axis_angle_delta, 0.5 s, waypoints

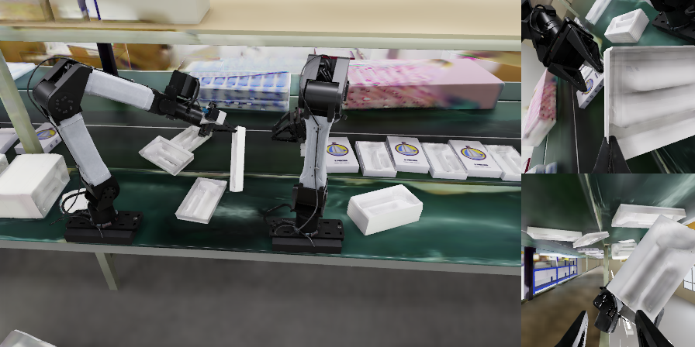R 231 -186 176, 0 90 -43, -100 0 1, 47. L 223 -60 187, 3 -91 -41, -65 29 -71, 2. Camera -703 -198 710, 80 5 -59, 6 -100 0

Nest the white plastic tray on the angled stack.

right position: 0.0 0.0 0.0; gripper: 4.7
left position: 1.8 -2.8 5.3; rotation: -0.33 -0.89 -0.30 41.5; gripper: 0.0
